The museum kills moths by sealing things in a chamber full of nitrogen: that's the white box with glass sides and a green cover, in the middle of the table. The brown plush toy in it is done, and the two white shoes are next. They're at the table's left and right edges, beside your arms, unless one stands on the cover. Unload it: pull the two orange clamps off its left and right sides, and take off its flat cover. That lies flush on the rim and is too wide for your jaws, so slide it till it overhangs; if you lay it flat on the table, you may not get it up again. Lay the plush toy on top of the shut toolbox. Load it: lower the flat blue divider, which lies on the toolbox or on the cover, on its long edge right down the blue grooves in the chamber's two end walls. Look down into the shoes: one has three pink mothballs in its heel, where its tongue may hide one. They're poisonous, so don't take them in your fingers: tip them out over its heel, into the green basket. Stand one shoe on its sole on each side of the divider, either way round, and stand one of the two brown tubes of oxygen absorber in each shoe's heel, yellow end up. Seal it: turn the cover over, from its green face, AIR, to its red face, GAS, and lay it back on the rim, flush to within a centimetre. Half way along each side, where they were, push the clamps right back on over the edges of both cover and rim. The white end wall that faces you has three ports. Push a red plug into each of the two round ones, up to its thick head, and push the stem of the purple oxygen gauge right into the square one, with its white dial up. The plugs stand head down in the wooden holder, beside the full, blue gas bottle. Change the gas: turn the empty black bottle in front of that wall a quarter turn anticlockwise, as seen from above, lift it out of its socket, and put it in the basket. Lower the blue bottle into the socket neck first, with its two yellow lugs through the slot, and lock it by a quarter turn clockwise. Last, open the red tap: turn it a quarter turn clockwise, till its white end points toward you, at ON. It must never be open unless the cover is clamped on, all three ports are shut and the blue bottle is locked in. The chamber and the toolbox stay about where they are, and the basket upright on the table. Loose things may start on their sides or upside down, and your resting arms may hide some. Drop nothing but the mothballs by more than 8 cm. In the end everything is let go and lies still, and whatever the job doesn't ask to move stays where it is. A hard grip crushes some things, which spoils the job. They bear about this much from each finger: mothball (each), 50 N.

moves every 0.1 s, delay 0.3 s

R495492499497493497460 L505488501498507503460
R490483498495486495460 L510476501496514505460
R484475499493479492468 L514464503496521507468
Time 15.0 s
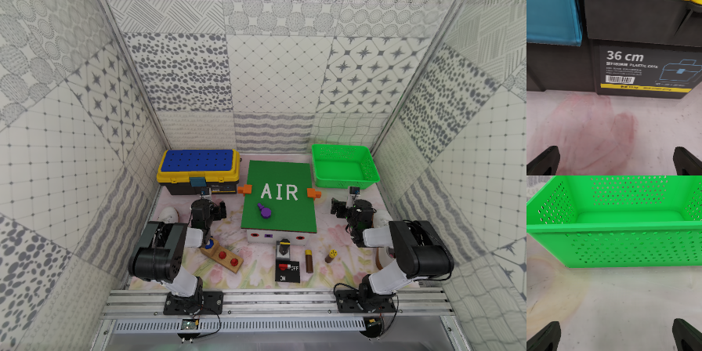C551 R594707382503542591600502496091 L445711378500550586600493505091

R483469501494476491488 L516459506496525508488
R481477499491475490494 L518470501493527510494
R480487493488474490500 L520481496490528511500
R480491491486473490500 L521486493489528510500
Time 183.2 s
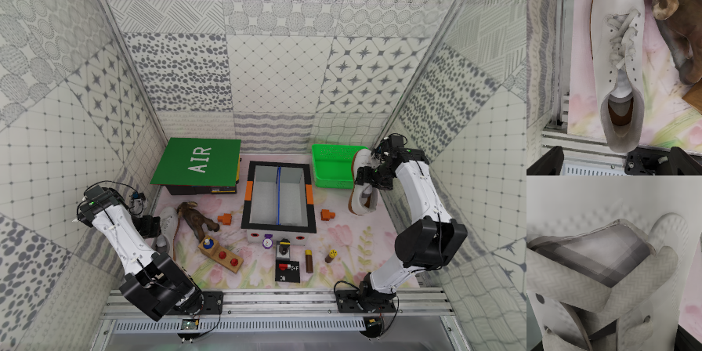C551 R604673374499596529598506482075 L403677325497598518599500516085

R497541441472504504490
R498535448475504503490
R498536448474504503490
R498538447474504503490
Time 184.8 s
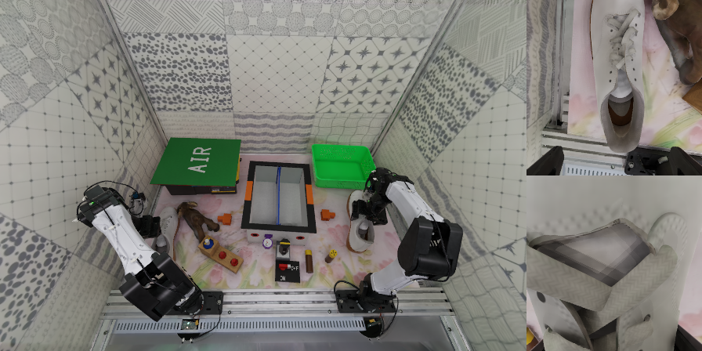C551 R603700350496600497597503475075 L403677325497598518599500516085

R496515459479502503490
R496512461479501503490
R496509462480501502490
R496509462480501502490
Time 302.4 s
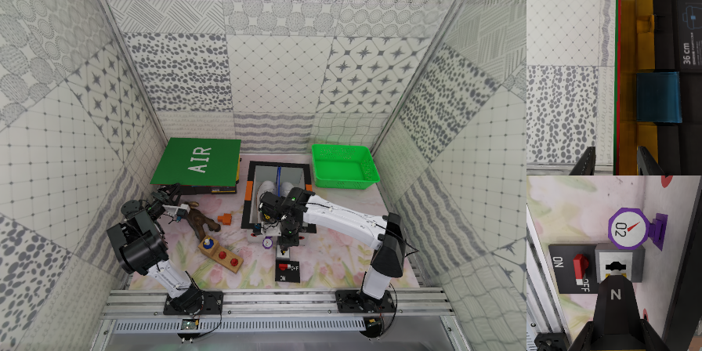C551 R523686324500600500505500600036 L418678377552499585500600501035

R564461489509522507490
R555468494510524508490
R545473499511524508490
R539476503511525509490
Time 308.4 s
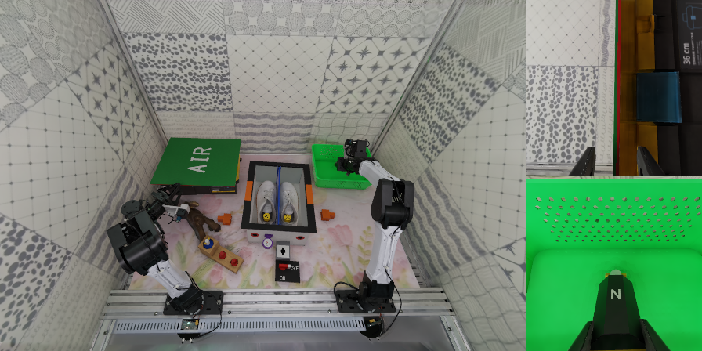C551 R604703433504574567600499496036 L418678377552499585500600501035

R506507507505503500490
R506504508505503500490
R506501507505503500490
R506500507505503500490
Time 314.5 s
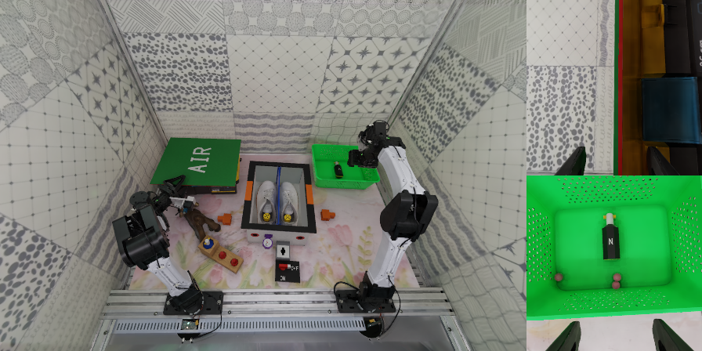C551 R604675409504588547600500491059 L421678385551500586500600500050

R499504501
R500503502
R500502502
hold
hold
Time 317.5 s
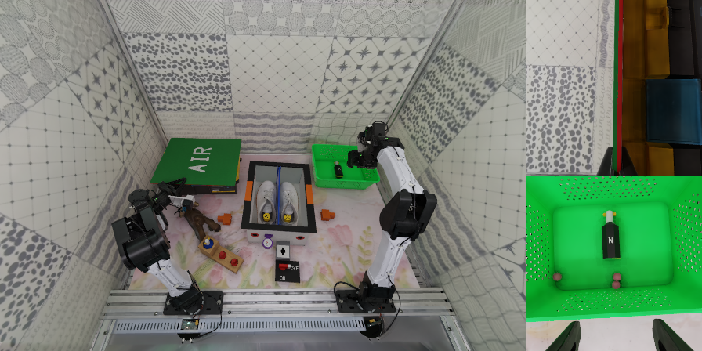C551 R604677409504588546600500491059 L422674385553502585504600495005

L515434498492502478496
L514440498490501477496
L513441497490501477496
L513438496492501478496
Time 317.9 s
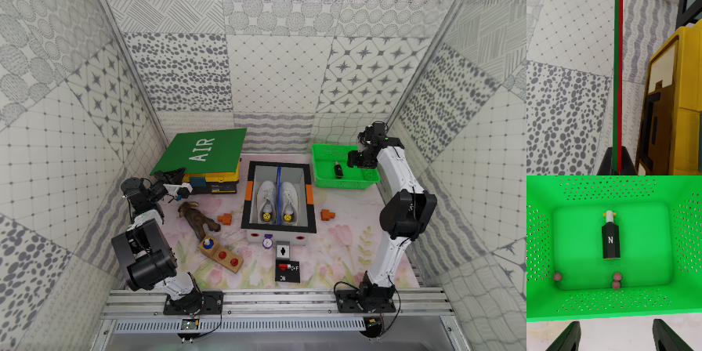C551 R604677409504588546600500491059 L427656384558499581523596485005

L514437495493501479496
L515437495493501479496
L515438494493501479496
L514438494493501479496
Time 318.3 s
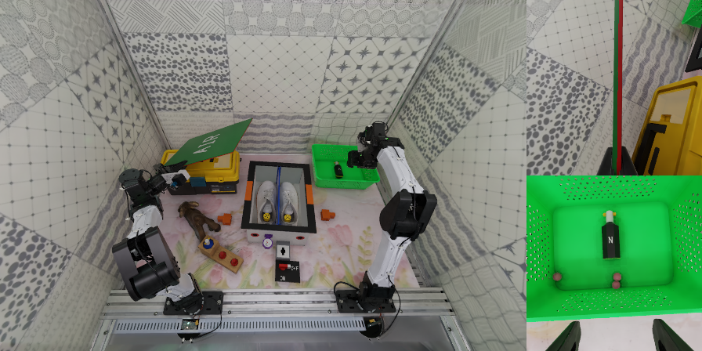C551 R604677409504588546600500491059 L432645384562497579544584468005

L514440493493501479496
L514440493493501479496
L514441493493502479496
L514441492494502479496
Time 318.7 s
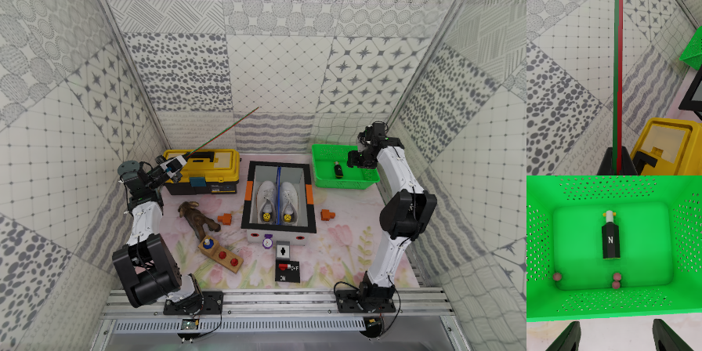C551 R604677409504588546600500491059 L438635383566495575559566453005

L514443491494502479496
L514445490493502479496
L515446490492502479496
L514445490493502480496
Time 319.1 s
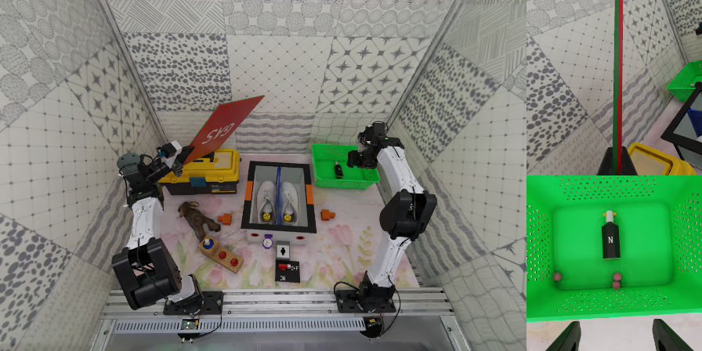C551 R604677409504588546600500491059 L442626382570492571567544440005

L514449489494502480496
L514452489494502480496
L513459491493501480496
L512462494494501481496
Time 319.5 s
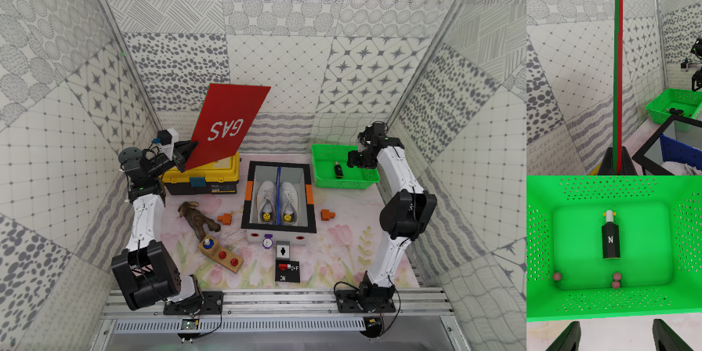C551 R604677409504589546600500491059 L448620381573490567568517428005

L510468498493500483496
L509473502492499484496
L508483506491499485496
L507492509489499485496
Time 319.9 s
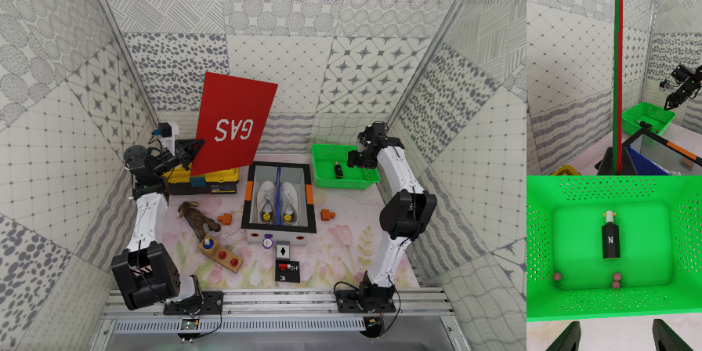C551 R604677409504588546600500491059 L454619381577489562562489422005

L507502511486498485496
L507510512485498485496
L508517511483498485496
L508521511482498485496
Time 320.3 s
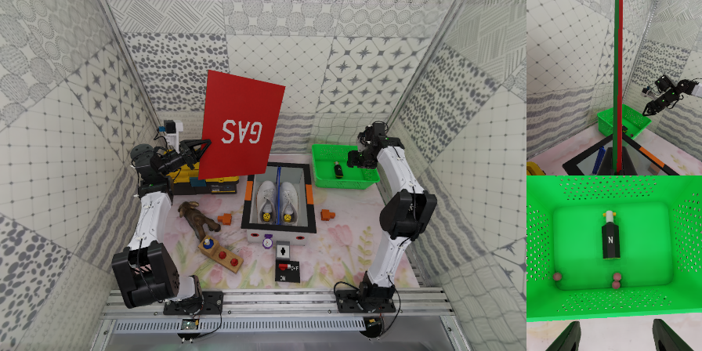C551 R604677409504588546600500491059 L458621381580489558553468421005

L508522510483497486496
L508521508484497487496
L509520506485497488496
L510521504485497488496
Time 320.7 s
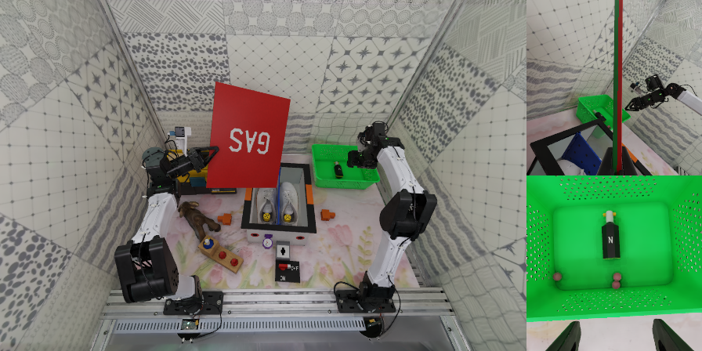C551 R604677409504588546600500491059 L464632382583494555542442430005

L511522503485498488496
L512524501485498489496
L512524500485498489496
L512524499486498490496
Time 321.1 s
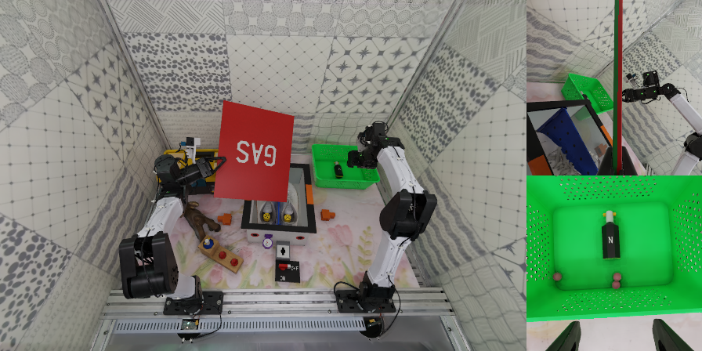C551 R604677409504588546600500491059 L469645381585498552531421446005

L506511501493496493496
L506511500493496493496
L507513499493497493496
L506509499495497494496
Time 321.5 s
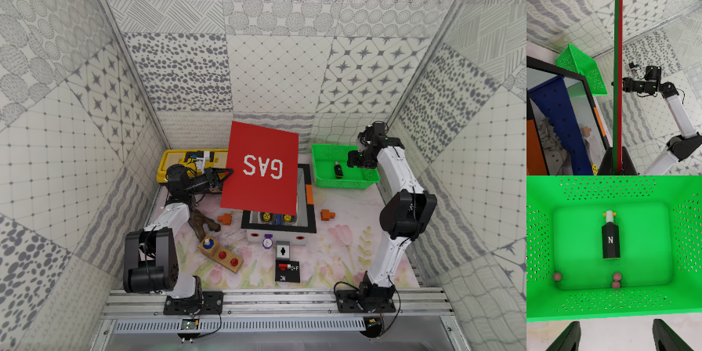C551 R604677409504588546600500491059 L474658378588502548520408467005

L508515498493498494496
L508515497494497494496
L508515497495498495496
L507514498496497495496
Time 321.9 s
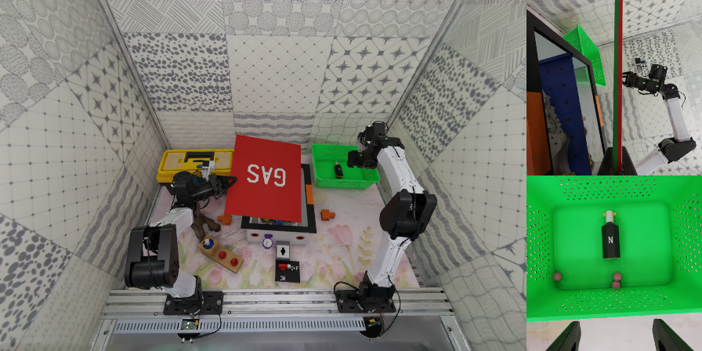C551 R604677409504588546600500491059 L477666376588504546514403482005

L504508500499497496496
L502503501501496497496
L502499502503496498496
L502497503504496498496
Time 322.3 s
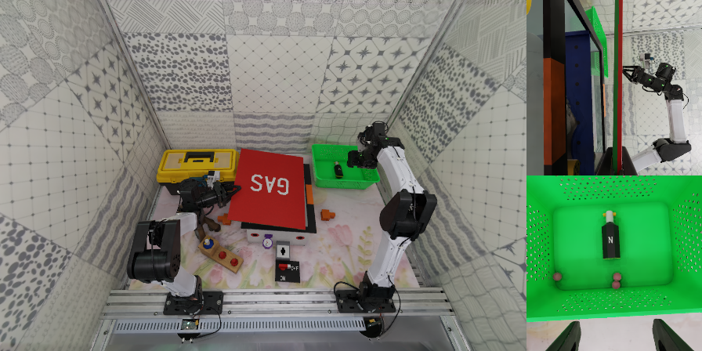C551 R604677409504588546600500491059 L480675373590506544509401495005

L501496503505497499496
L501497503505496499496
L500496503505496499496
L501496503505497499496
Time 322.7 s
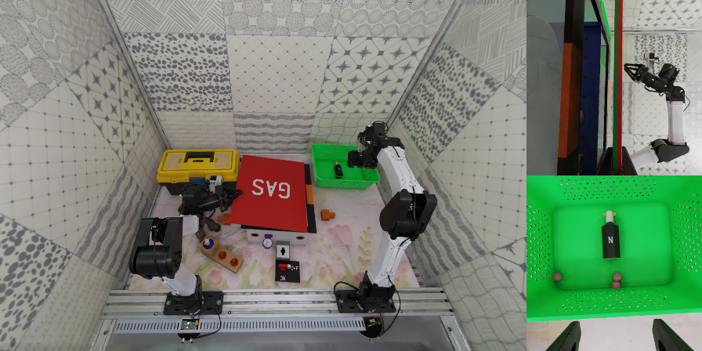C551 R604677409504588546600500491059 L481680371590507543507400502005

L501496504505497499496
L500493504506497499496
L500491504507496499496
L500489504508496500496
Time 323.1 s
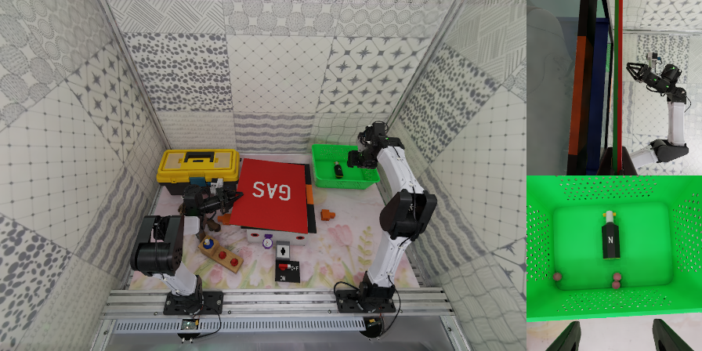C551 R604677409504588547600500491059 L481682371590507543506400506005

L500489505508496500496
L499489505508496500496
L498489506508496500496
L498490505507497500496
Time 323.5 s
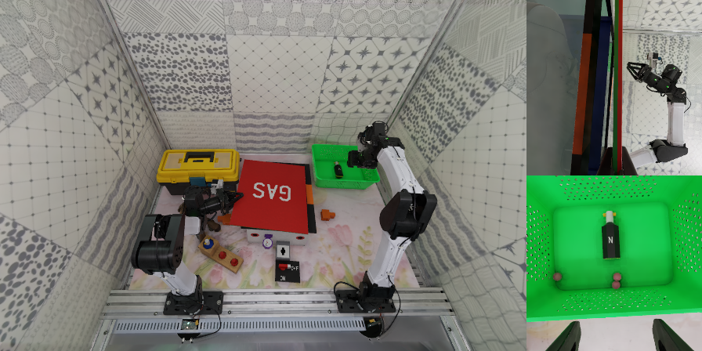C551 R604677409504588547600500491059 L482683370590507542505400506005

L499491504506498500496
L499493502505498500496
L500495501503499500496
L500497500
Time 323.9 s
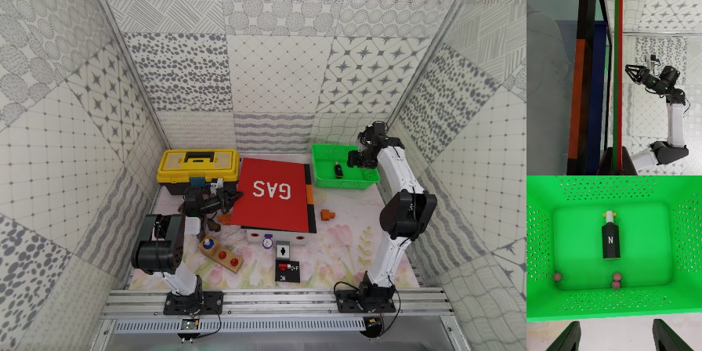C551 R604677409504588547600500491059 L481681371589505545505400502005

hold
hold
hold
L499502501503500497496
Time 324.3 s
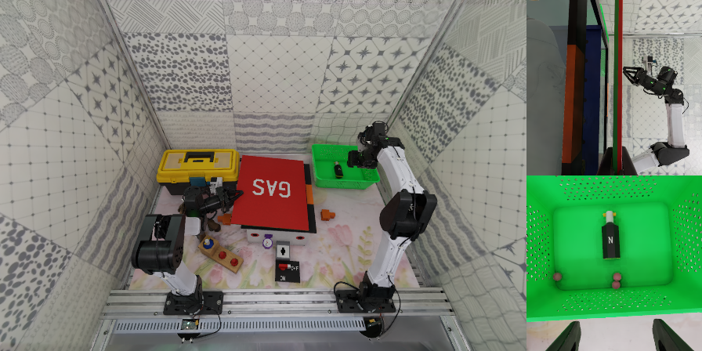C551 R604677409504588547600500491059 L481680372589504546505400500005

L499506502505501493496
L499513502503501494496
L499515501500501497496
L499506498500501499496
L499501499
L499504499
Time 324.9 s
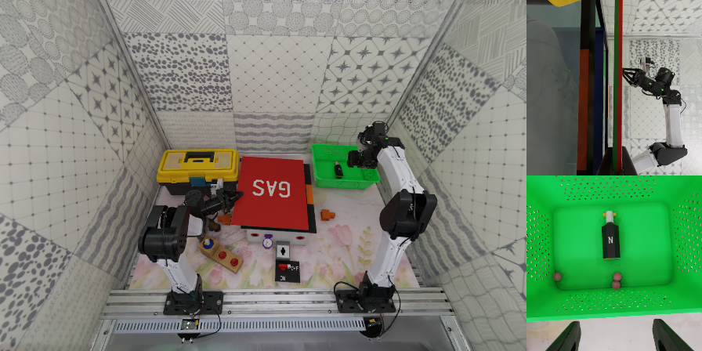C551 R604677409504588547600500491059 L481685372589501546500400501005

L499508499
L498511500
L498513500
L499512499
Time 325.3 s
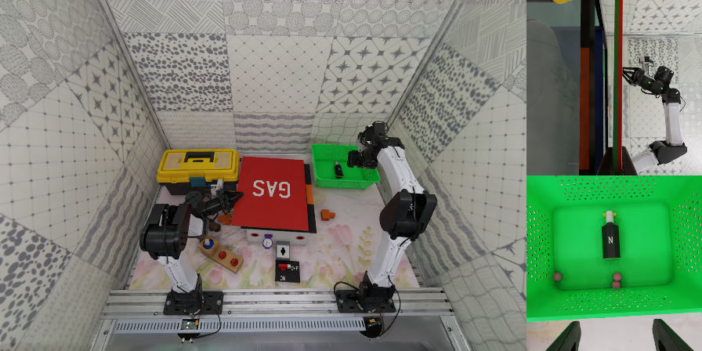C551 R604677409504588547600500491059 L482684372589499546500400497005

L499512499
L499513499
L498511500
L498509499
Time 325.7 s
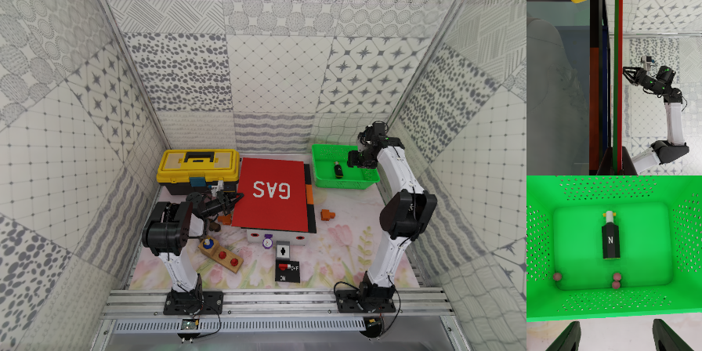C551 R604677409504588547600500491059 L482686372589499545500400498005

L498505499
L498505499
L499505499
L499506499
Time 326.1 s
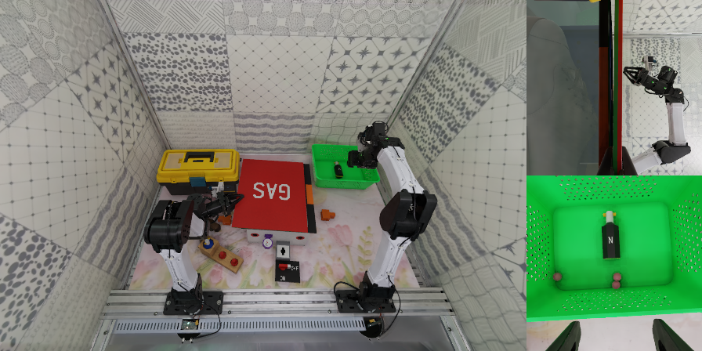C551 R604677409504588547600500491059 L482688372589499545500400498005

L499506499
L499505499
L500503499
L500502499
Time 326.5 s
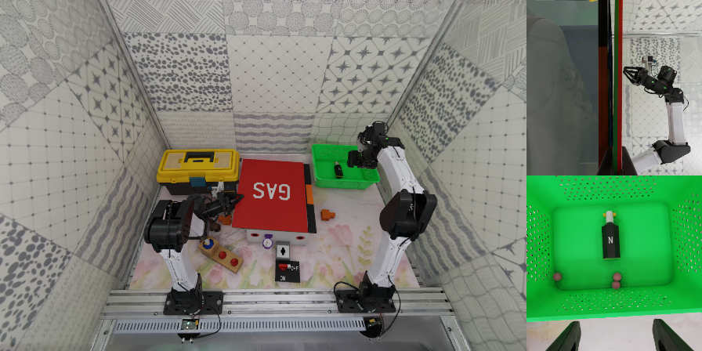C551 R604677409504588547600500491059 L482688372589499545500400498005

L500502499
L500502499
L500502499
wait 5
L500501499500500501526
L500501499500500501526
L500502500498500500518
L499503502495498499500
